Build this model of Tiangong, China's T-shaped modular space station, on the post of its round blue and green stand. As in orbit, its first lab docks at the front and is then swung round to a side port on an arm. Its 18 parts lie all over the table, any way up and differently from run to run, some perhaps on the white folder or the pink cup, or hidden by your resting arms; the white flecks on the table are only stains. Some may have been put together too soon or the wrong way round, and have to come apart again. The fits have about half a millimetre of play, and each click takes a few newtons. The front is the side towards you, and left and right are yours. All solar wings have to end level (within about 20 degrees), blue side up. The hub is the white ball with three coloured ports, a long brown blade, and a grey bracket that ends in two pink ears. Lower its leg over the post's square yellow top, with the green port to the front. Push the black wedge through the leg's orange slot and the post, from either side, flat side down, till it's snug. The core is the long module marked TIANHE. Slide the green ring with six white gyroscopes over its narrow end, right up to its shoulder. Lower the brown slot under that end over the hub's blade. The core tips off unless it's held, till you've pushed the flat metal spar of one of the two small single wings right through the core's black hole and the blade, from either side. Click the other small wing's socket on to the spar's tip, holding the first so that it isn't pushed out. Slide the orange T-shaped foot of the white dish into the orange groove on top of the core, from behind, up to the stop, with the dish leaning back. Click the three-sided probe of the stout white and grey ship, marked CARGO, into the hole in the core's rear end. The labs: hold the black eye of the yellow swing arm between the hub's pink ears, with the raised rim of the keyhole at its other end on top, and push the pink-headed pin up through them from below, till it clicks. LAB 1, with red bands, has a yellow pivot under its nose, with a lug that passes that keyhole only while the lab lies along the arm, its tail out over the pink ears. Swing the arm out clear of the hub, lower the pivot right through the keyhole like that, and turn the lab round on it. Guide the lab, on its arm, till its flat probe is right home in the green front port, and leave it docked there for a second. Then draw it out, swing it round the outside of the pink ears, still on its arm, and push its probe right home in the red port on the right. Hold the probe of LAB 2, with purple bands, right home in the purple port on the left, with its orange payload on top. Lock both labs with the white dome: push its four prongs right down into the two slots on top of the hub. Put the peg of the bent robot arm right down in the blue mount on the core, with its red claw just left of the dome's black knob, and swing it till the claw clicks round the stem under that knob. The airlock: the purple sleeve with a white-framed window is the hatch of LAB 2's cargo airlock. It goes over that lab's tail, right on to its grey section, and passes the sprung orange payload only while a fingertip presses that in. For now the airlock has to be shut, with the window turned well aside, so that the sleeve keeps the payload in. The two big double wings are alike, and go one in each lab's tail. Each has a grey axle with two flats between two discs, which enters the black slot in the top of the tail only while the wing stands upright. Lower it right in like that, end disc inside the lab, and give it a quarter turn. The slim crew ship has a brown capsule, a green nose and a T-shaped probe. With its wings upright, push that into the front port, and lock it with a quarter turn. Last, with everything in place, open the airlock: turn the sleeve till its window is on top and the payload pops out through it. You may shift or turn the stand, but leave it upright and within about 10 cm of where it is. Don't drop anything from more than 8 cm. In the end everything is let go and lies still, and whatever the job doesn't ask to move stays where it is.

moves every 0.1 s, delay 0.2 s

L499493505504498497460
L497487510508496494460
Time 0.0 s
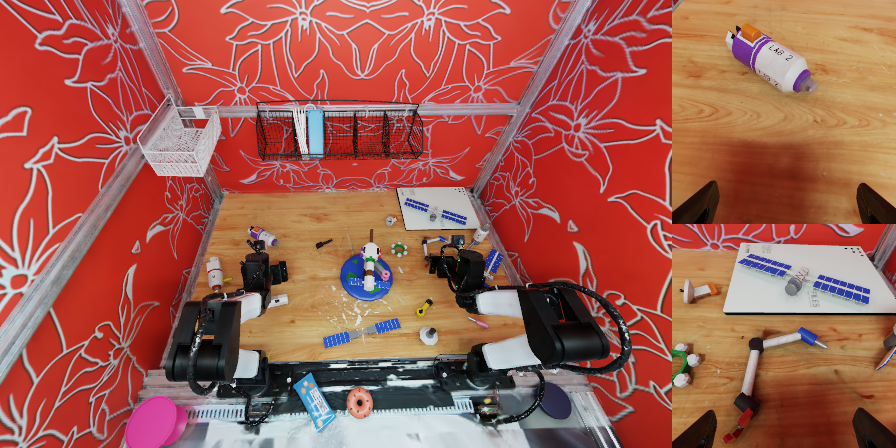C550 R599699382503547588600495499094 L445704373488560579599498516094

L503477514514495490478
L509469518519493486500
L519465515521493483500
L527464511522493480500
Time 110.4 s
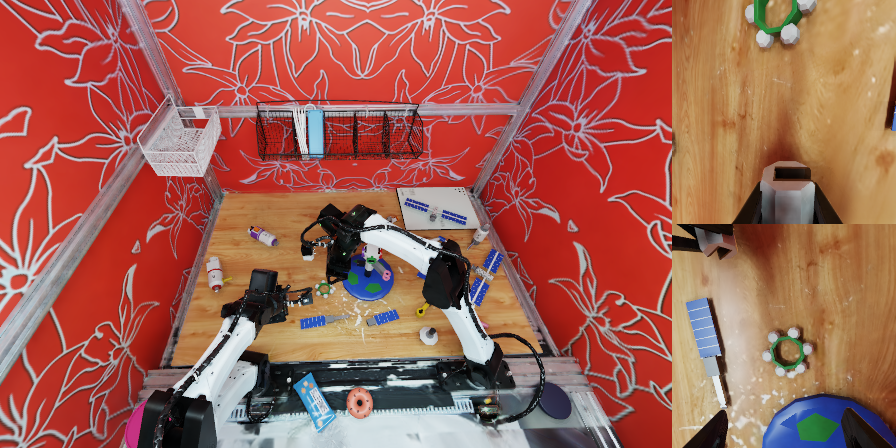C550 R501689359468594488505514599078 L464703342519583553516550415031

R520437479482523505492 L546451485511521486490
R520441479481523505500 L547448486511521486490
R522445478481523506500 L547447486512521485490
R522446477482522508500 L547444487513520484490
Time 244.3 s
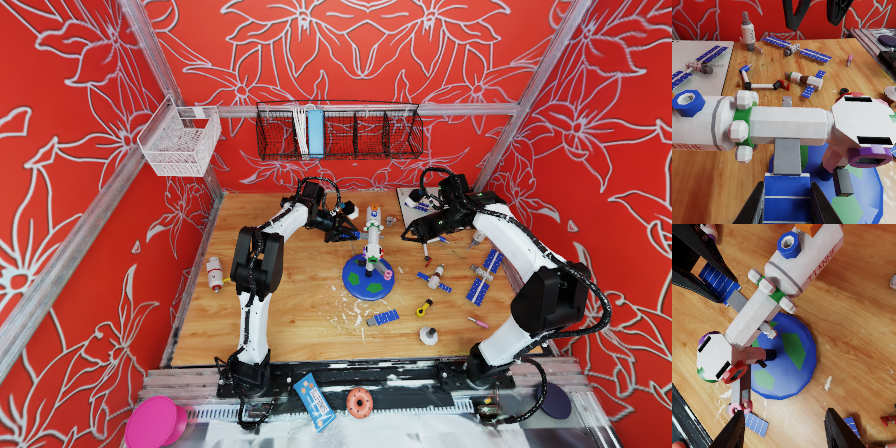C550 R560667377442578521571536561055 L521678386590544493493499400031

R514519437494472502500 L502499501
R510521437494473504500 L502499501
R508520437494473506500 L502499501
R505521439495474507500 L502499502
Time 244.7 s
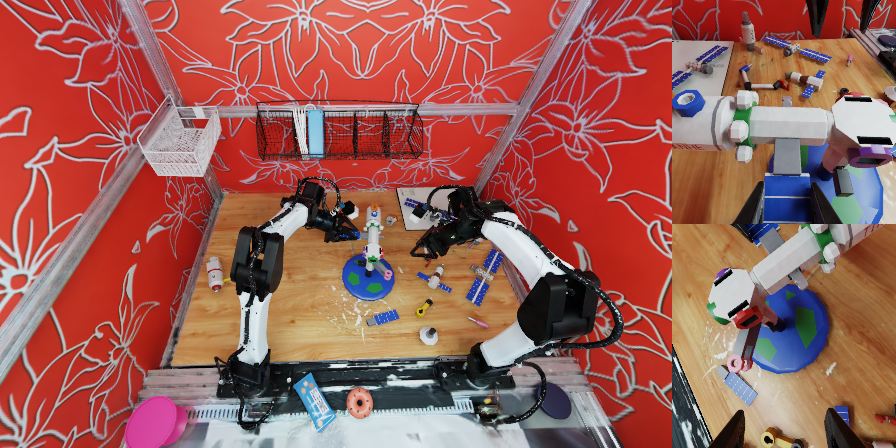C550 R564672367437577511551531580055 L521678386590544493493499400031

R502520442496475508500 L502499502
R499521443496476510500 L502499501
R497521446497477511500 L502499501
R494522449498478513500 L502499502
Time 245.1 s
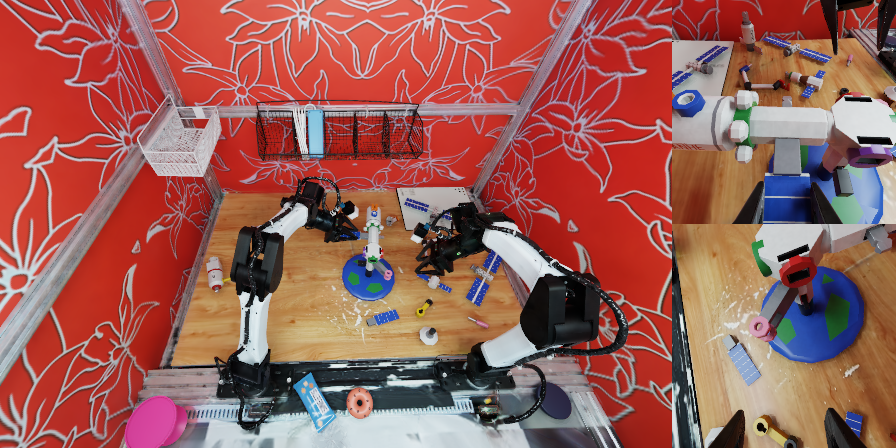C550 R565679357432574499527525593055 L521678386590544493493499400031

R491522451499478514500 L502499501
R488523455499480515500 L502499501
R486525458499481515500 L502499502
R482529461499482516500 L502499501
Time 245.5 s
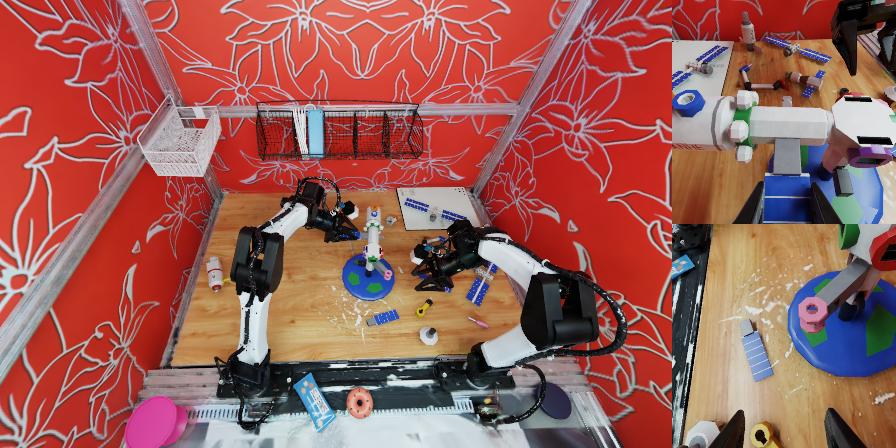C550 R563687348427567490502516599055 L521678386590544493493499400031

R480532462500483516500 L502499502
R479529467499486515500 L502499501
R481524473498489513500 L502499501
R484519477496492511500 L501499502
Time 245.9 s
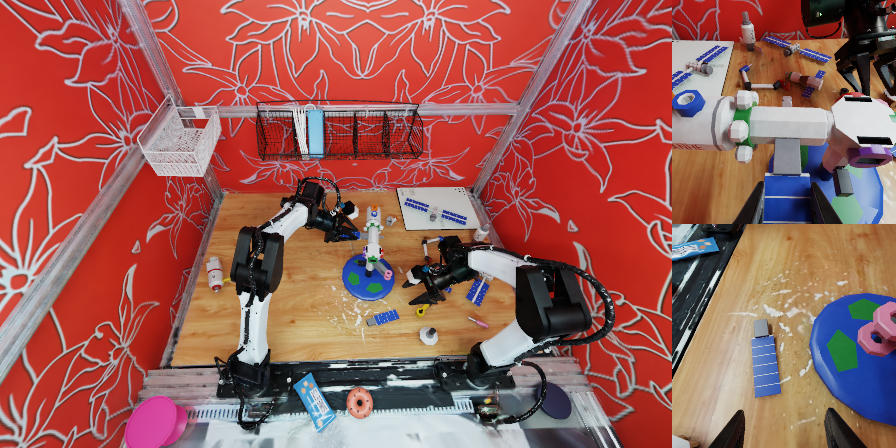C550 R558698342421559483480502598055 L521678386590544493493499400031

R490513478492496508500 L502499501
R493510477489498505500 L502499502
R494508476486499503500 L502499502
R494508475484500502500 L502499501
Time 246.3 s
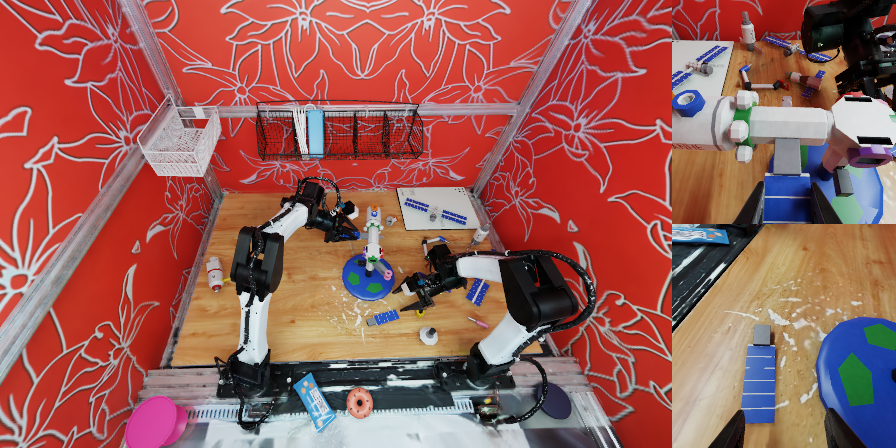C550 R552704341417552481471487595055 L521678386590544493493499400031

R496509474482500501500 L502499501
R497509474481501500500 L502499501
R498509474480501499500 L502499501
R498510473480502499500 L502499502
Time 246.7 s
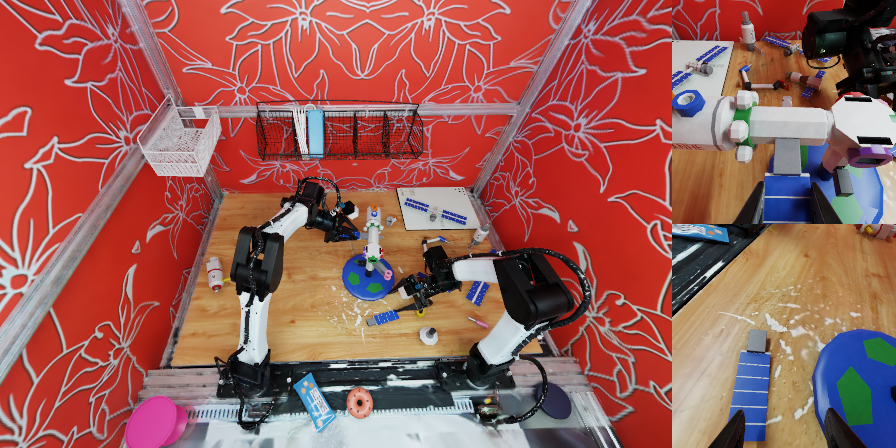C550 R549706341415549481468480593055 L521678386590544493493499400031

R500509473479502499500 L502499502
R503508474479502498500 L502499501
R505506475478502497500 L501499502
R506505475478502497500 L501499502
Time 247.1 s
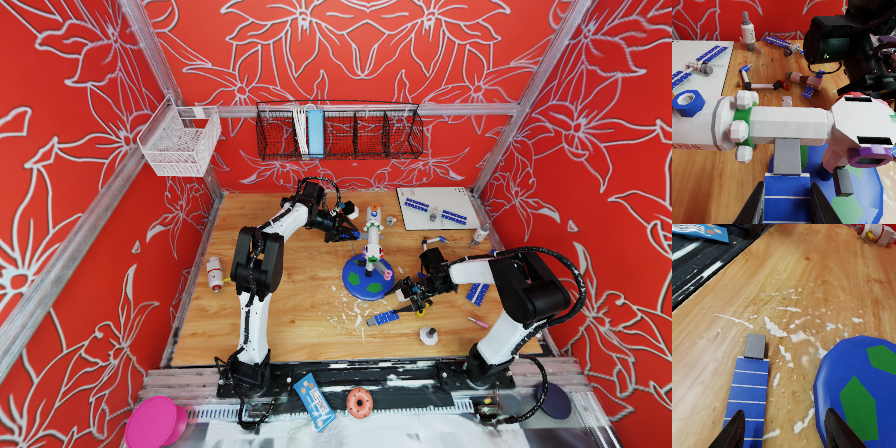C550 R546707340414548481467478592055 L521678386590544493493499400031

R506505474478502497500 L502499501
R506505474478502497500 L502499501
R506504475479502496500 L502499501
R506503477482502496500 L501499502
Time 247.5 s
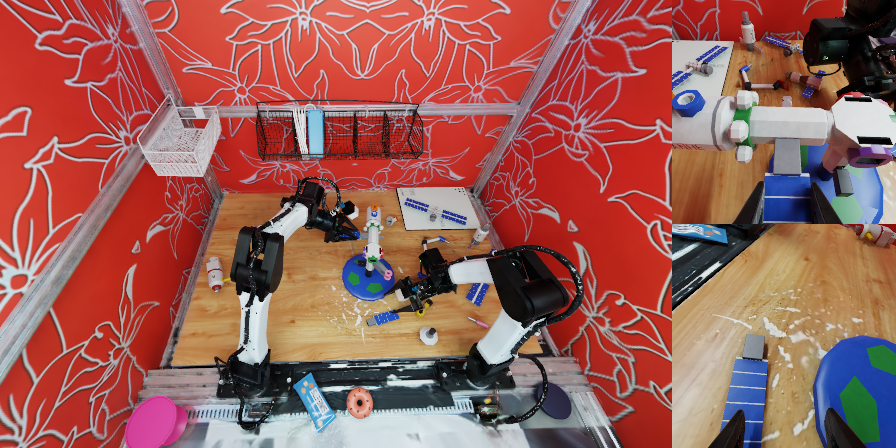C550 R546708340414547481468479592055 L521678386590544493493499400031

R505501481485501497500 L502499501
R504501484488500497500 L502499501
R503500488491500498500 L502499501
R503500491493500498500 L502499501
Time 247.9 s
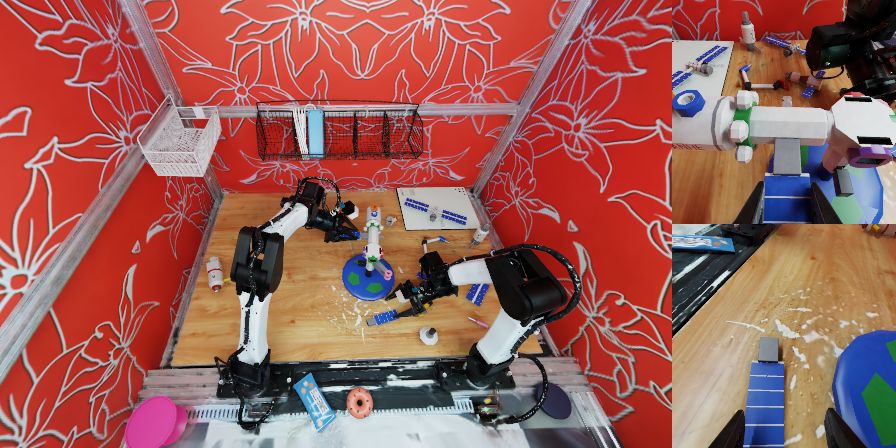C550 R547708337414546477469489594055 L521678386590544493493499400031

R502500494496500499500 L502499502
R501500497 L502499501
L502499501
L502499501
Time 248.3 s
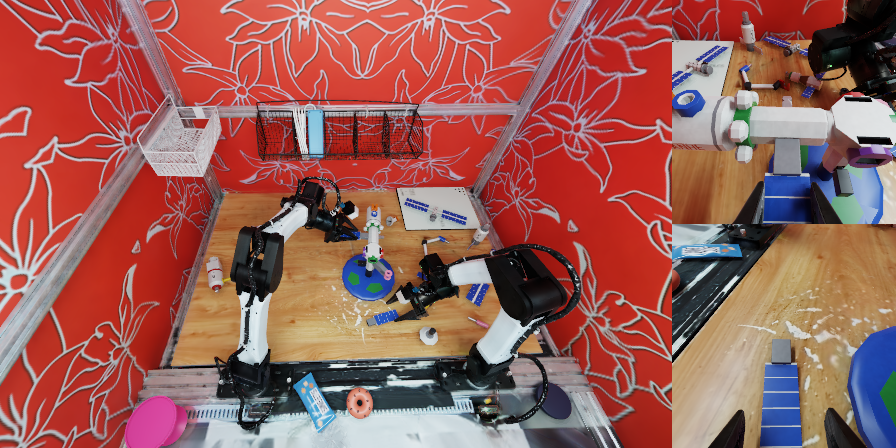C550 R548708334415546474469496595055 L521678386590544493493499400031

L502499501
L502499501
R492505499 L502499501
R485509497500500500500 L501499502
R483510497 L502499501
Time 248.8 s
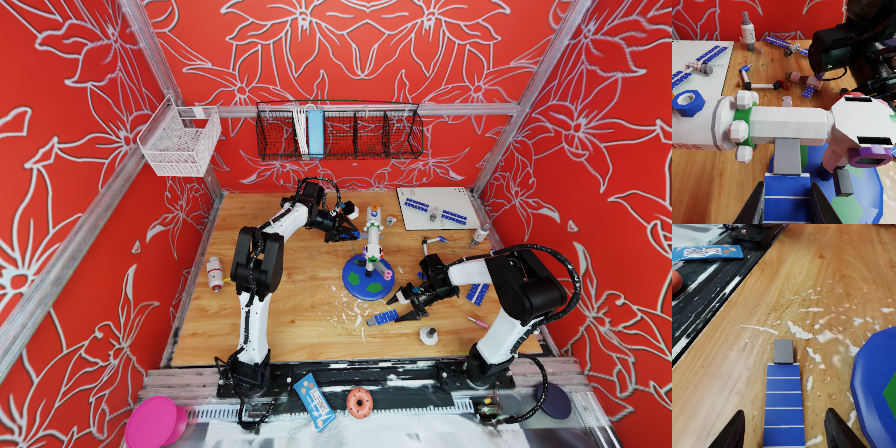C550 R548709334415546474469497595055 L521678386590544493493499400031

R483509500 L502499501
R485507504 L502500501
R486506504 L502499502
R489504504 L501499502
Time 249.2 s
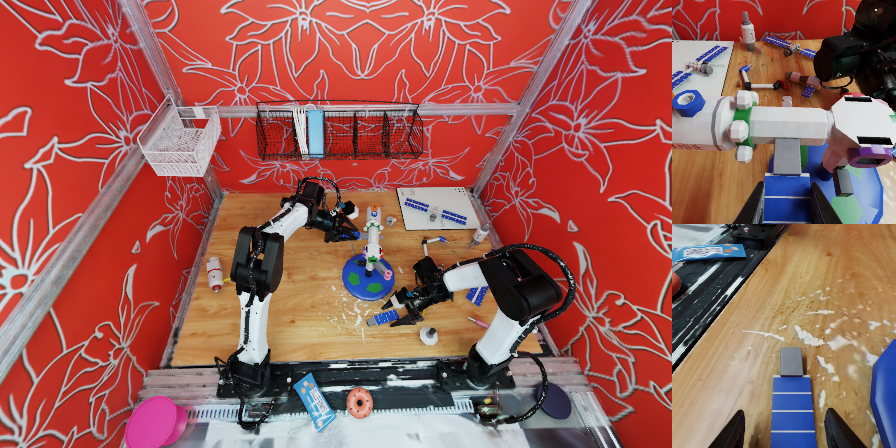C550 R544711331416546472468500595055 L521678386590544493493499400031

R490503505 L501499502
R490503504 L502499501
R490505503 L502499501
R490506502 L502499501
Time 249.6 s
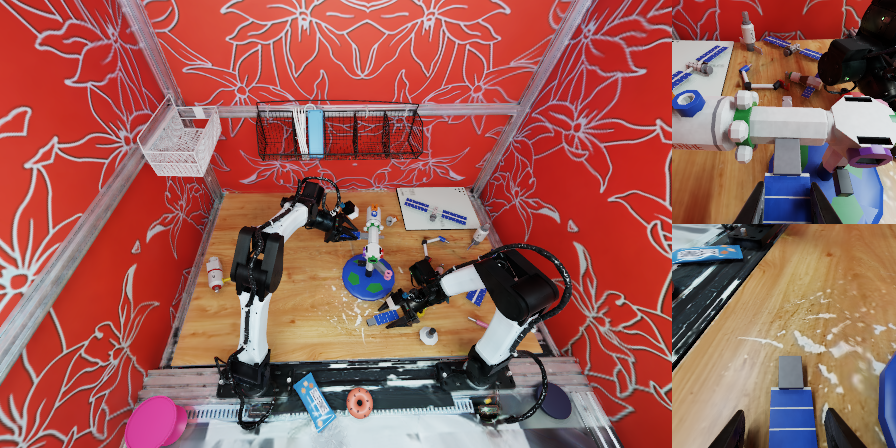C550 R541713330415545472469500595055 L521678386590544493493499400031

R491505504 L501499502
R493503505503500500500 L502499501
R496502506504500500500 L502499501
R497502506504500500500 L501499502
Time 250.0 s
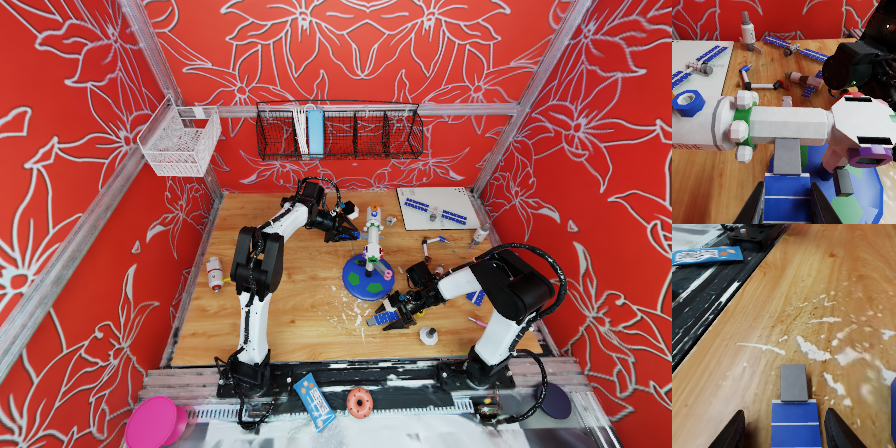C550 R539714329415545471468501595055 L521678386590544493493499400031

R497500507505500500500 L501499502
R497500507505500500500 L502499501
R497500506504500500500 L502499501
R498500505503500500500 L502499501
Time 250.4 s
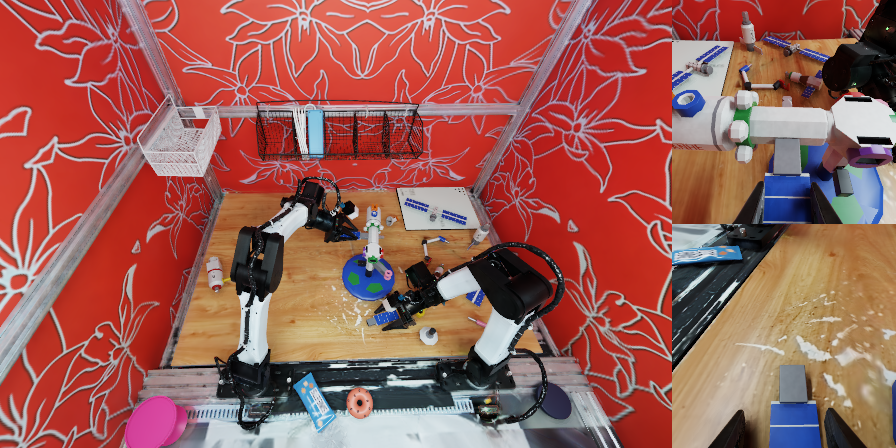C550 R538714329415545471468501595055 L521678386590544493493499400031

R498501504 L502500501
R499501503 L501499502
R500502502 L501499501
L502499501
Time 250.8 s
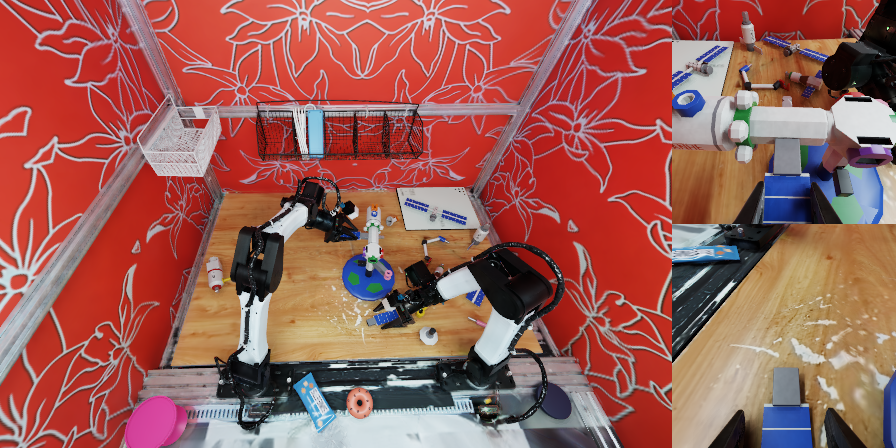C550 R538714330415545472468498595055 L521678386590544493493499400031

L502499501
L502499501
R501500499500501499500 L502499501
L502499502
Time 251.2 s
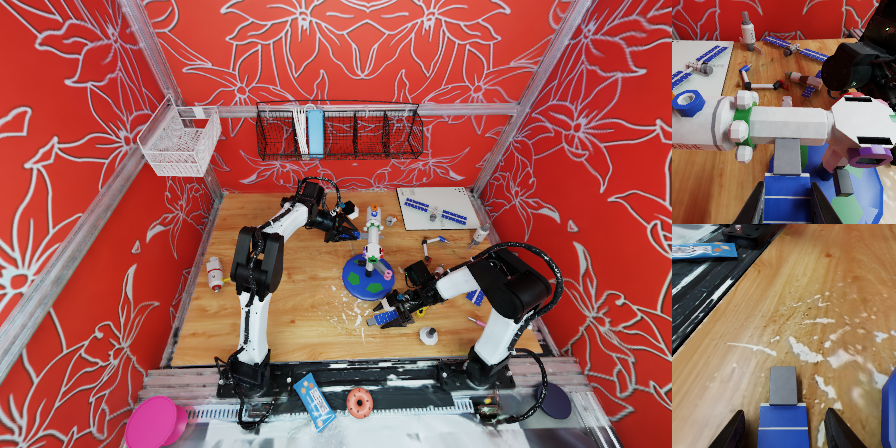C550 R537714331415546473468498595055 L521678386590544493493499400031

L501499502
L502499501
R500499498 L502499501
R500499498 L501499502
R500499498 L501499502
